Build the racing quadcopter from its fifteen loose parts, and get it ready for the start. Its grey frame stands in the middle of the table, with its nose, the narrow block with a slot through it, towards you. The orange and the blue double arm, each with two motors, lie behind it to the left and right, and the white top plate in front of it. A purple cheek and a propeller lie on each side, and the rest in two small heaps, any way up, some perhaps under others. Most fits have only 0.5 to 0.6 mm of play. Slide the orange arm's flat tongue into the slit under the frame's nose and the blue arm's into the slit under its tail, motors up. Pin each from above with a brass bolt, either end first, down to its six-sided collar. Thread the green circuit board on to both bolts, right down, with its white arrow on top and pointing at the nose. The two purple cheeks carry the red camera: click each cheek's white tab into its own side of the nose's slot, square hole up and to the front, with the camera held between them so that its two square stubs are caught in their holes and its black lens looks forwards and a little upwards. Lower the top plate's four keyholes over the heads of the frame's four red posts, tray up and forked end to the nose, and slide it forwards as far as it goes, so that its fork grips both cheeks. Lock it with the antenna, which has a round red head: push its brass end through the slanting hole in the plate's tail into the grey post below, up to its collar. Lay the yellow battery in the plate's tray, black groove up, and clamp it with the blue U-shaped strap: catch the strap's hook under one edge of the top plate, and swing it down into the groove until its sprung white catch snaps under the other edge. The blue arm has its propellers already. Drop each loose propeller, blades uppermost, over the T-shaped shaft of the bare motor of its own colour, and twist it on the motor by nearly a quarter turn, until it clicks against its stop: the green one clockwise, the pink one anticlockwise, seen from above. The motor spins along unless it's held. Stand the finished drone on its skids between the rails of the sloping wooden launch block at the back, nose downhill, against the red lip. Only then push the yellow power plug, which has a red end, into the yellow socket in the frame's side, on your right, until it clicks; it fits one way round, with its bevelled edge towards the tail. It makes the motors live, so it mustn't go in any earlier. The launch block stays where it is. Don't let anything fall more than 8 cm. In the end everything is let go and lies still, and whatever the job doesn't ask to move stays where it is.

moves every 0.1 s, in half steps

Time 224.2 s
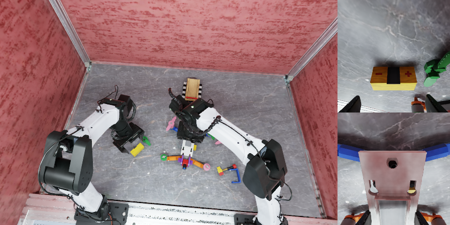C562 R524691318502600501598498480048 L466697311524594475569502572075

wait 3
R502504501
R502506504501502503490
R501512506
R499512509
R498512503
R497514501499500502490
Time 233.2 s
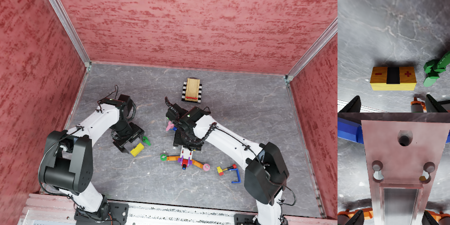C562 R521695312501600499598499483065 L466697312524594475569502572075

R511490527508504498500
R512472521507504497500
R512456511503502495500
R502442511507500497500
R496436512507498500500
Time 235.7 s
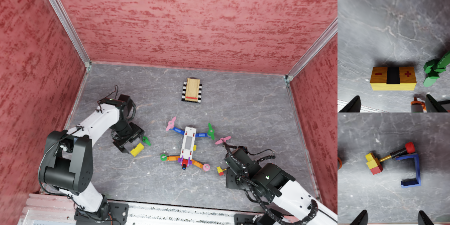C562 R565688277502598518599500490056 L466697312524594475569502572075

R499500504
hold
hold
hold
hold
R513512506493486500495
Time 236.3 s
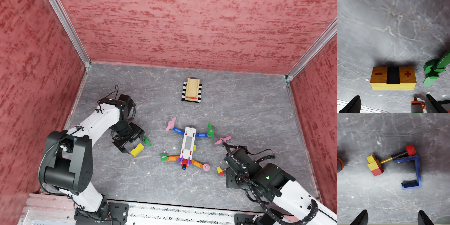C562 R565688278502598519600500490055 L466697312524594475569502572075

R526526515486470500495
R532534520480468501495
R523536516479468502495
R514528512481472506495
R506522509485476507495
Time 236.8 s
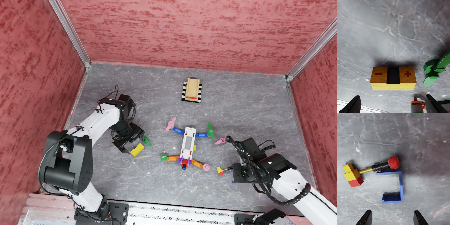C562 R573693282503599510600497501046 L466697312524594475569502572075

R505518506488480506495
R498514503488484506495
R499514502491490506495
R498512499491496506495
R501512498491498506495
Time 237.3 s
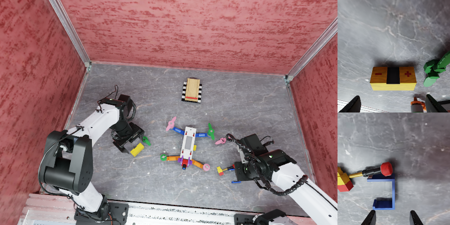C562 R576696284503600506600497506037 L466697312524594475569502572075

R502514497489500505495
R501514496489500505495
R496510495491500506495
R493506493494498505495
R490504493494498505495
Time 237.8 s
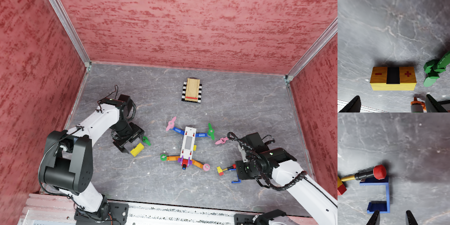C562 R578697284503600504600497506029 L466697312524594475569502572075

R488504492494498505495
R490504490494500505495
R490504490494500505495
R491504492494500505495
R493504493495500504500
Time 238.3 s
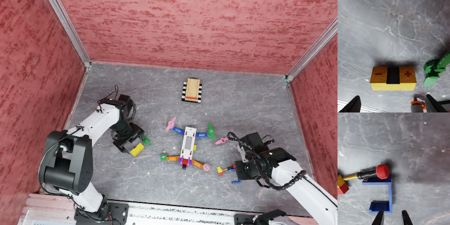C562 R577697284501600503600499506021 L466697312524594475569502572075

R496502495
hold
hold
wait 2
R497514501
R497524501500498500500
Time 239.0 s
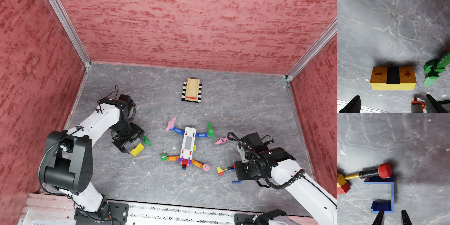C562 R576698283500600501600500506020 L466697312524594475569502572075

R497530501
R495526507
R494520513506498502500
R493518514509498501500
R494516508506498502500
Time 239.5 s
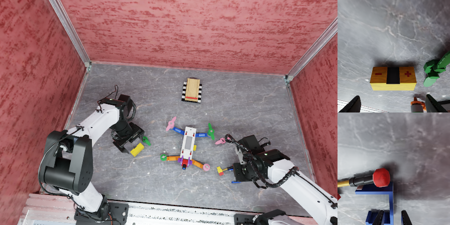C562 R576703282500600501600500506020 L466697312524594475569502572075

R497516505503498499500
R499516502
R499512502
R498506503
R497502505
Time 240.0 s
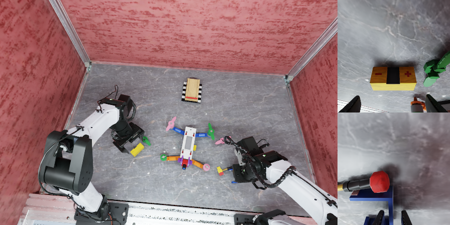C562 R576705282500600500600499506020 L466697312524594475569502572075

R497500505
R497500505
R498500503
hold
hold
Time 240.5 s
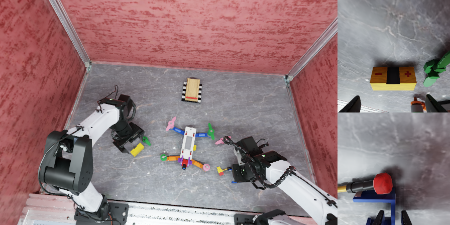C562 R576706282500600501600500507020 L466697312524594475569502572075

hold
R502500501500502500480
R502500501500502500480
R502500501500500500493
hold
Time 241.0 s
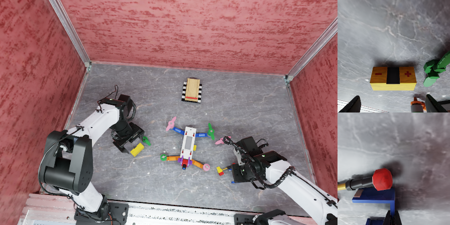C562 R576706282500600501600500507003 L466697312524594475569502572075

hold
hold
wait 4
R502480494496498499497
R503460485492496497497
R515434503498482499497
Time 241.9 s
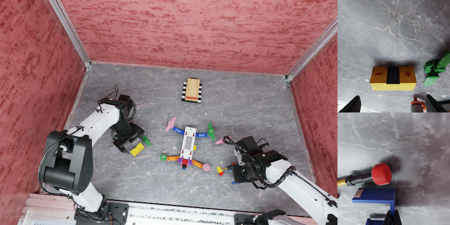C562 R576704282501600499600499508003 L466697312524594475569502572075

R525416520506470502497
R570434546512478501497
R610462559513490499497
R614506540507500497497
R595532525499500497497
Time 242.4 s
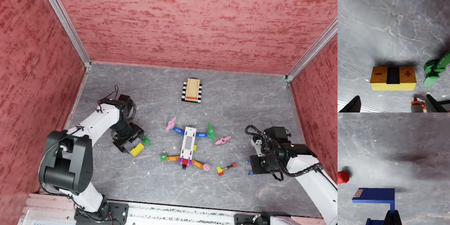C562 R593696290500600505600499507003 L466697312524594475569502572075

R553542508496494499497
R527544492493494500497
R511528491494494501497
R505512496
R505502503
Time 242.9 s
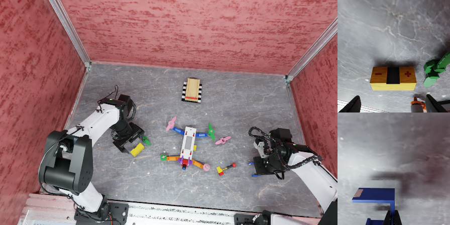C562 R597703289500600501600500508003 L466697312524594475569502572075

hold
hold
hold
hold
hold
